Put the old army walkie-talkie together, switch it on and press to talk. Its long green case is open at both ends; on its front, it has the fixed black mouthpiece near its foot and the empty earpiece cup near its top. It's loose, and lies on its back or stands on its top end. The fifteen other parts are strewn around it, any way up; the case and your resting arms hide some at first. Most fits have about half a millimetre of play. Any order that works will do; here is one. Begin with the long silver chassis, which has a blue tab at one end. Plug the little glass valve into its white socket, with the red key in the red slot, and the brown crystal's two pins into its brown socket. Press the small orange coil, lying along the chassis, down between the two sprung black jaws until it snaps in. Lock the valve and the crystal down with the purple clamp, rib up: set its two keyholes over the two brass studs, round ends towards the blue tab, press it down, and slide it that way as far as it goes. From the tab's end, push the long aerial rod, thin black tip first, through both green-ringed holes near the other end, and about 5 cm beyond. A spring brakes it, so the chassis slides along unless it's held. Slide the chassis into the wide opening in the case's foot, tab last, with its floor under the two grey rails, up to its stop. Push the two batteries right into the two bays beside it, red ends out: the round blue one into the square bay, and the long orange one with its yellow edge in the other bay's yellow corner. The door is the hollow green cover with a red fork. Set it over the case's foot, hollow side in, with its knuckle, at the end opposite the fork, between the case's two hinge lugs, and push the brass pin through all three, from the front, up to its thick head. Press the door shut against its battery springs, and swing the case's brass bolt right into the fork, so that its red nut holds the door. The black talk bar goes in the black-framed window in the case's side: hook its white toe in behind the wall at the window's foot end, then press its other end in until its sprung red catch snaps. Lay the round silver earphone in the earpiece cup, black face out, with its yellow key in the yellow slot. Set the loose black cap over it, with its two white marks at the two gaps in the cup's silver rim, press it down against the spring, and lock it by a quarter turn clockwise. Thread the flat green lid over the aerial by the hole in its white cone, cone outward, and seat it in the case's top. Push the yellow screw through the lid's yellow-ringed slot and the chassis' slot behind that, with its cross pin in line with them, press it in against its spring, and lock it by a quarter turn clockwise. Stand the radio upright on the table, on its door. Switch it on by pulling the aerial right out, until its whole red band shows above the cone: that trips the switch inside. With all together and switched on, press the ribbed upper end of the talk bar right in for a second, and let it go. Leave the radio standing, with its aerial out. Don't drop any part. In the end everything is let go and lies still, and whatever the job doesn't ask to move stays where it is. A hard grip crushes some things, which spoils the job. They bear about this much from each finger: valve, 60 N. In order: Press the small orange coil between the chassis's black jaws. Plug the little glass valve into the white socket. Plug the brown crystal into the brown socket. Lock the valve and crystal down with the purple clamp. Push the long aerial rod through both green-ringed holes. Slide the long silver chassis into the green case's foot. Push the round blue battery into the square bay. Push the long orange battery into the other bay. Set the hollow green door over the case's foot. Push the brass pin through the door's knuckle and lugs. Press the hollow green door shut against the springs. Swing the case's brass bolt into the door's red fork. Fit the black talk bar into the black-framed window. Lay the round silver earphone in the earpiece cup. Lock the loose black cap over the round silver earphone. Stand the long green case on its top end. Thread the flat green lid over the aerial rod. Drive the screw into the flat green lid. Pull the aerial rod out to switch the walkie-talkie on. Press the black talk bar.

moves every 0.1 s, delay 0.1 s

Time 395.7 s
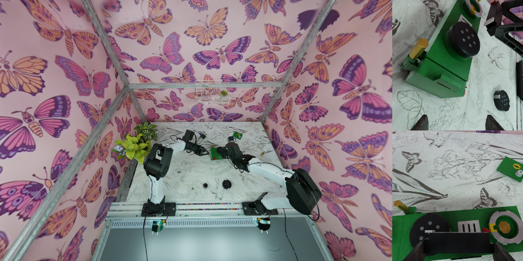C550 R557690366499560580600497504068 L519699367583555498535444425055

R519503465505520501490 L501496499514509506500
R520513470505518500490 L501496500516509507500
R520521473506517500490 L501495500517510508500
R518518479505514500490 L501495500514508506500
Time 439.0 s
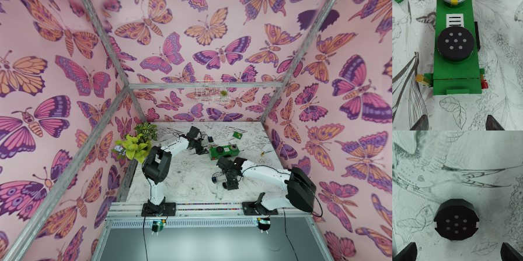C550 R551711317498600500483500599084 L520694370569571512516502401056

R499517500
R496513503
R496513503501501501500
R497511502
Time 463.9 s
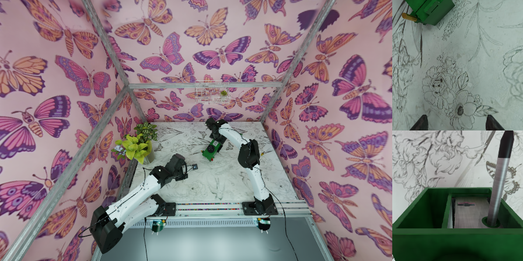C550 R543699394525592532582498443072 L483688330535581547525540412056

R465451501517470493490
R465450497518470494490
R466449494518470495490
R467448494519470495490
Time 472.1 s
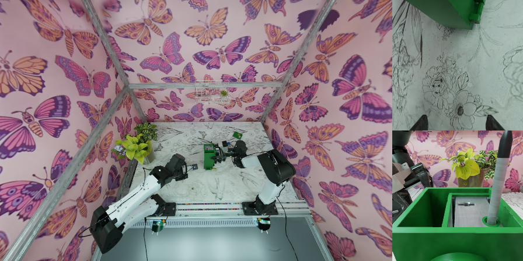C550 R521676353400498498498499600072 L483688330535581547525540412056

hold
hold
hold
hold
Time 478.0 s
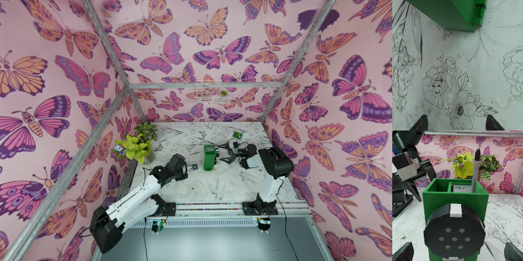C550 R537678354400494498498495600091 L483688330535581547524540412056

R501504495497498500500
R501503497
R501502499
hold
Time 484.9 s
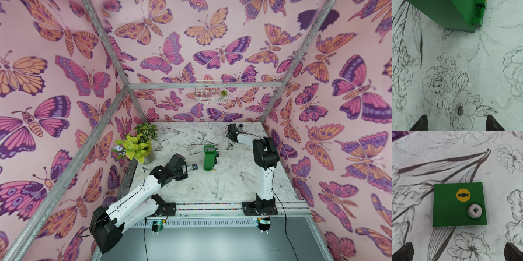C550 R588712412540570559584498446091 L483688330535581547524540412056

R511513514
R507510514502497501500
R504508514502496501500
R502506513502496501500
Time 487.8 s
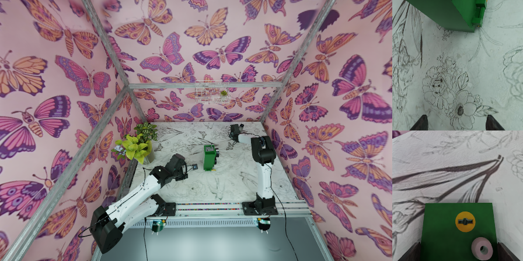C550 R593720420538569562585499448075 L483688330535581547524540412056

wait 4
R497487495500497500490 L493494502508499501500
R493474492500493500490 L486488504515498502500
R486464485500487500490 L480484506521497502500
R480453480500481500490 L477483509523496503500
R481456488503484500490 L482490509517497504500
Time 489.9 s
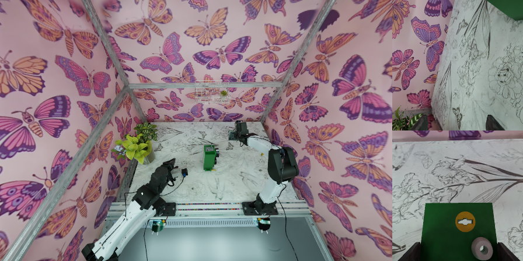C550 R575692402499572570600499503075 L469673334530539587523585453056

R474464478504478500490 L519484511510511500500
R472462477504477501490 L529485512508516501500
R475466480504480501490 L527488511506514501500
R473461479504478501490 L530484512506517500500
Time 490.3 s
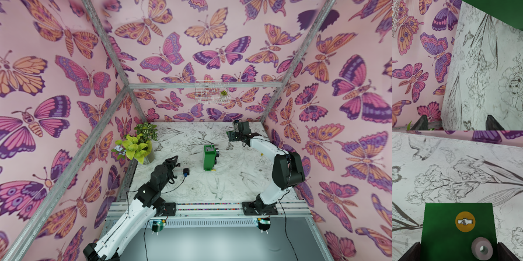C550 R569685395485573567597499523075 L475671337539535585515589456056

R471458478505476501490 L535475512508519498500
R475460482505479501490 L530474511508516498500
R473455479506478502490 L534470511509518497500
R471453477506476502490 L537469511509520497500
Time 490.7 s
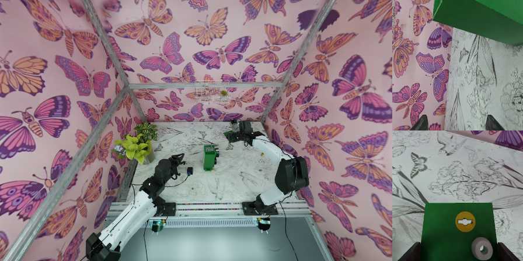C550 R564678390474574562592499539075 L483669340552535578506590456056

R475458480506479502490 L531471510508517497500
R473456477506477503490 L533472511508518498500
R472455474506476503490 L535472510509520498500
R475460477505479503490 L530474509508517497500
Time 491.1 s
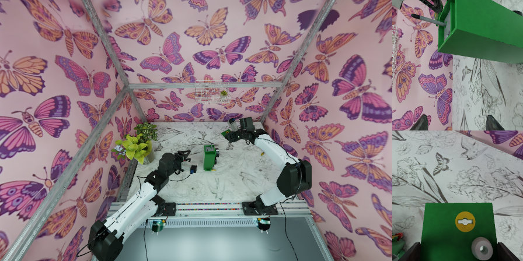C550 R558670386462574556583500556075 L493665344565533569498591458056

R473457474506477503490 L533473509508519497500
R472456471505475502490 L535476508507520498500
R476461474505479502490 L530474507507517498500
R474460472505477503490 L520478503507512497500
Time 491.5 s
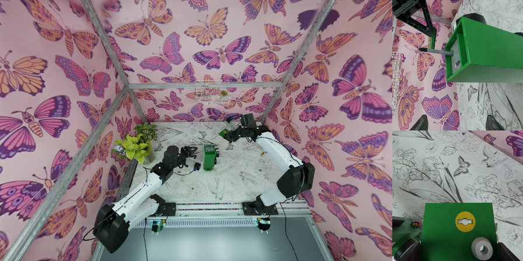C550 R552662381453573550573500568075 L501662347574533558491591461056

R474463469503476503490 L509485499505507497500
R477467473503479503490 L505490499503504498500
R475466472503477503490 L503491500502503498500
R473471470501475502490 L503492501502502498500
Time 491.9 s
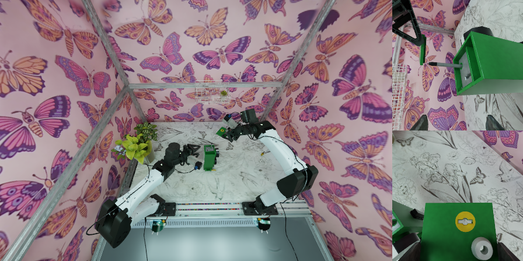C550 R546652375444571543560498580075 L504660347578530554489593464056

R477477474500478502490 L502492501502501498500
R475475471500477502490 L502493502
R474474467499475502490 L501495502
R478478472500479502490 L501497501
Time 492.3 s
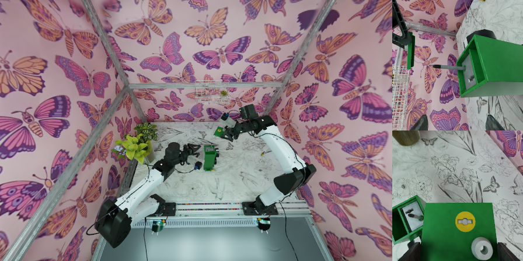C550 R539643369437572530541498591075 L505658347580528554490594466056

R476484468499477502490
R476492464498475502490
R472499465499473502490
R473506465499473503490
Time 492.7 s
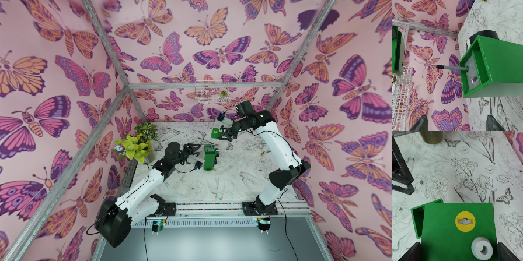C550 R532640362433572516522498598075 L505658348580528554490594467056

R481506473499479503490
R484507479500483504490
R487510483500486504490
R487512484499488504490
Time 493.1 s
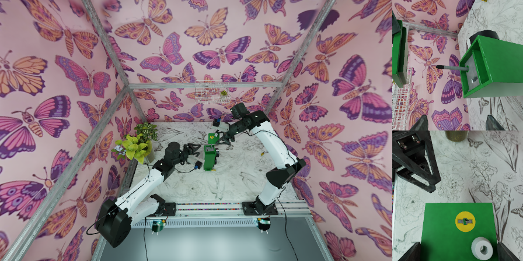C550 R528645357432574505506500600075 L505658348580528554490594467056

R487508486501489505490
R488501489502491506490
R489498490503492507490
R491496491503493507490
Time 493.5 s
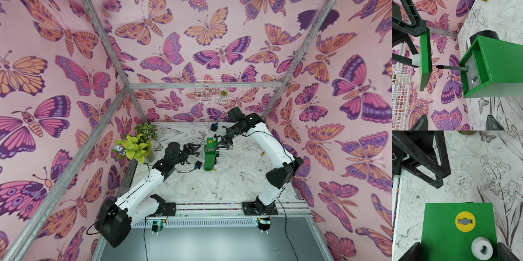C550 R526650355433575499501502600075 L505658348580528554490594466056

R491497491503494507490
R492495491503494507490
R492493490503495507490
R493489490504495507490
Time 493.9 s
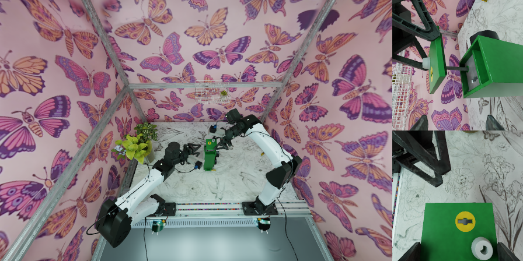C550 R525654355433574498499502600075 L505658348580528554490594466056

R494488490503495507490
R495487490503496506490
R495487490503496506490
R495487490503496506490
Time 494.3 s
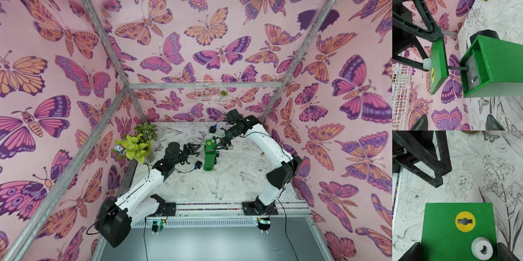C550 R525654355433574498499502600075 L505658348580528554490594466056

R495487490503496506490
R496487491502496506490
R497490494502497505490
R498496497500499503490
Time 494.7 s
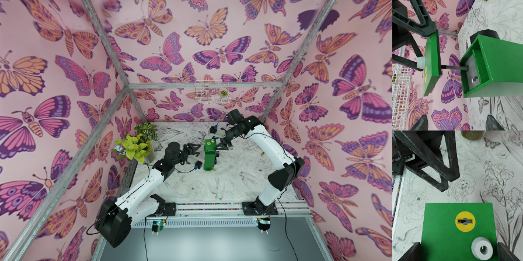C550 R524650353429571498495499600075 L505658348580528554490594466056

hold
R499502501
hold
hold
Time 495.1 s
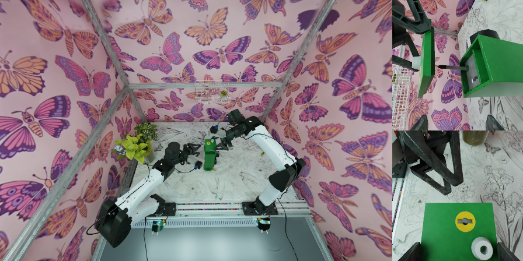C550 R524650353428570497495499600075 L505658348580528554490594466056

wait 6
R501503502
R501505503
R501506503
R501508504499499500490
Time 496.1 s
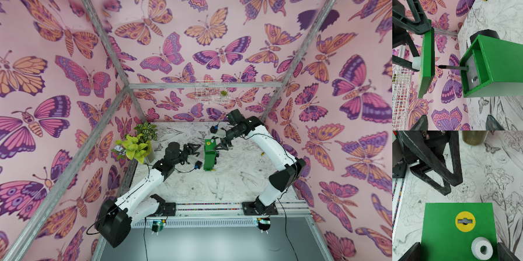C550 R524650353429570497495499600075 L505658348580528554490594466056

R501508504
R500508505
R500507504
R500506504
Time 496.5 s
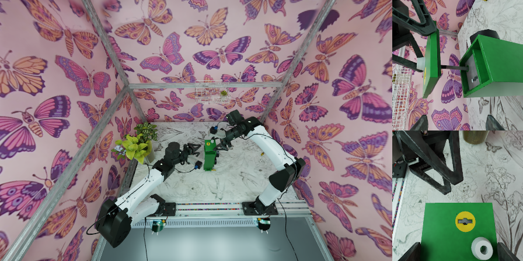C550 R524652353429570497495500600075 L505658348580528554490594466056

R500506504
R500507504
R500508503
R500508503
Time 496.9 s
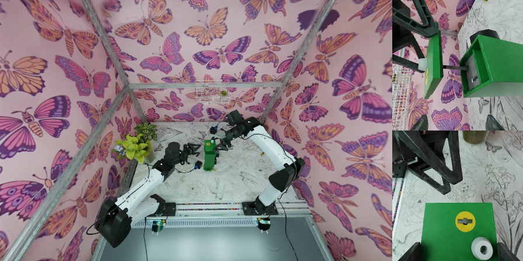C550 R524652353429570496495500600075 L505658348580528554490594466056

R501508503
R501507503
R501507503
R501507503
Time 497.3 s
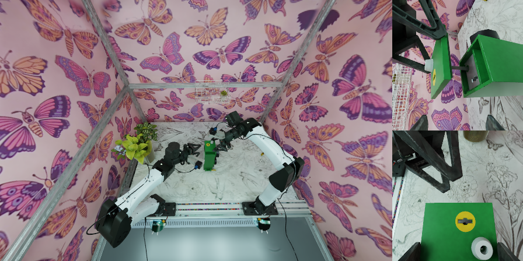C550 R523655353429570496495501600075 L505658348580528554490594466056

R501506503
R501506502
R501503501
R502500501
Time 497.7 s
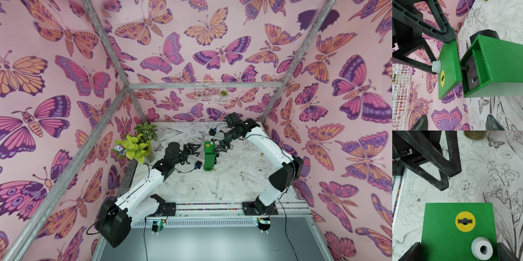C550 R523657353429570495495502600075 L505658348580528554490594466056

R502498501
R502498501
R502498501
R502497501
R502497500
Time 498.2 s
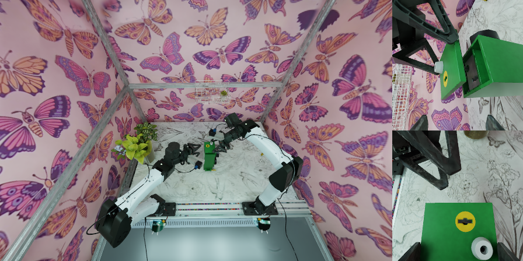C550 R523658353429570495495501600075 L505658348580528554490594466056

R501497500
R501497500
R501497500
R501497500
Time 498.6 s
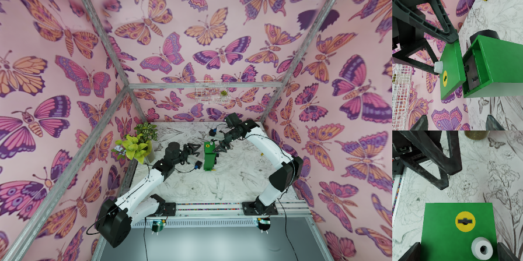C550 R523657353429570495494501600075 L505658348580528554490594466056

R501498500
hold
hold
hold
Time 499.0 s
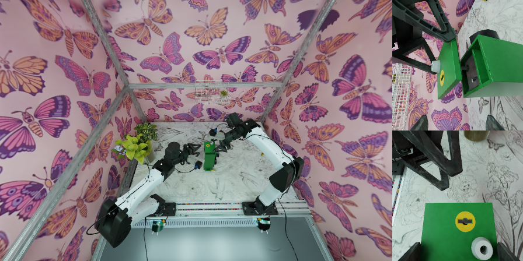C550 R524657353428569495494500600075 L505658348580528554490594466056

hold
R500505501
R500508501
R500511500
R500511501
R500510501
R500510501
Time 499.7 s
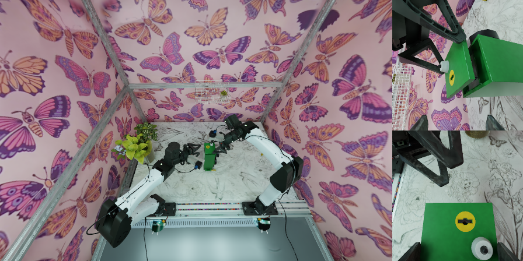C550 R524661353429570495494501600075 L505658348579528554490594466056

R500510501
R499509501
R499507501
R499507501
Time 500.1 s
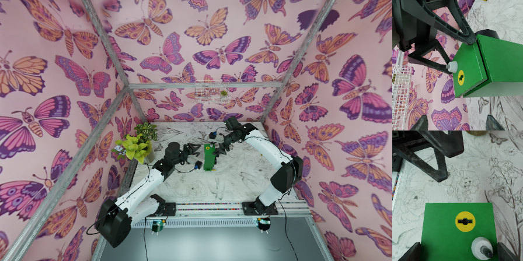C550 R524664353429570495494501600075 L505658348579528554490594466056

R499507501
R499507501
R500505500
R500504500
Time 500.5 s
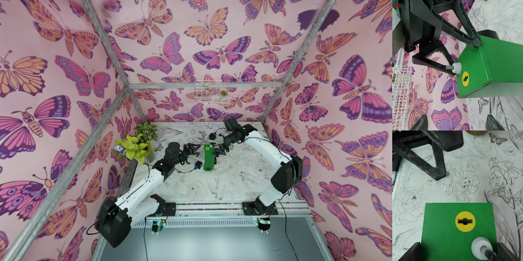C550 R524665353428569496494500600075 L505658348579528554490594466056

R500504500
R500504500
R500504500
R500504500
R500504500
R500504500
R500504500
R500504500
R501504500
R501503500
R501503501
R500501501499500499514
R500499501500500500513
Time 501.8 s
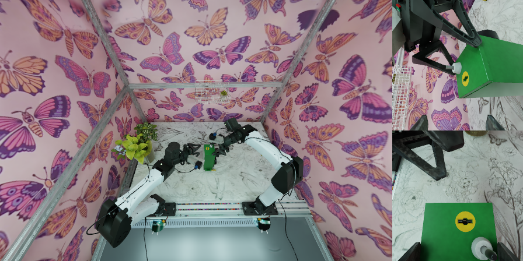C550 R524665353428569496494500600075 L505658348579528554490594466056

R500499501500500500512
hold
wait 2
R513490502500500499500
R527481503500500498500
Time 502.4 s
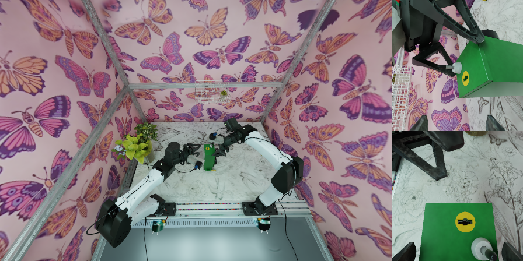C550 R524665353428569496494500600087 L505658348579528554490594466056

R539480507501500495460
R544486508502500492460
R537496503500498491464
R538507503500498488484
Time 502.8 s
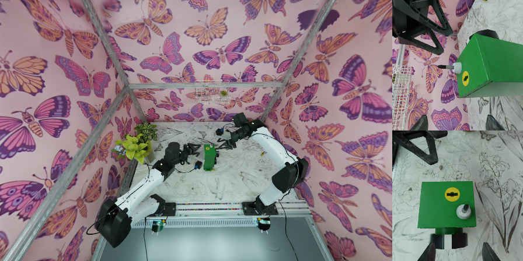C550 R536659358431572500497496600041 L505658348579528554490594466056

R540510506500498486491
R542511508501499486500
R544511510502499485500
R545512509502498484500
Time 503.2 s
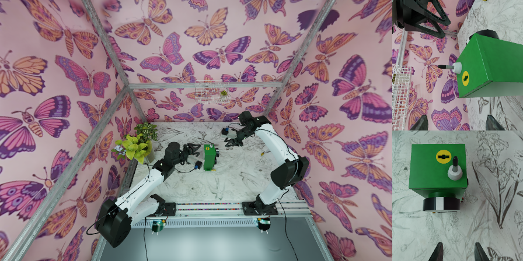C550 R548662361440580502497495600032 L505658348579528554490594466056

R546512511502498483500
R547513511502498483500
R548514510502498483500
R548514510502498483500
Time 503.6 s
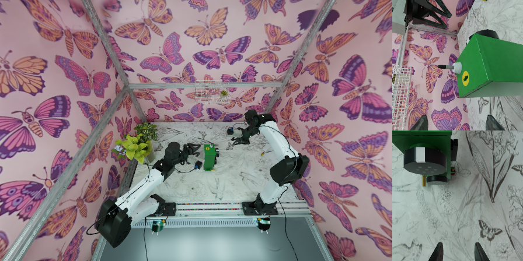C550 R562665366453588506496492600032 L505658348579528554490594466056

R547515510502498483500
R546516510502498483500
R545517509501498484500
R545520508500499484500
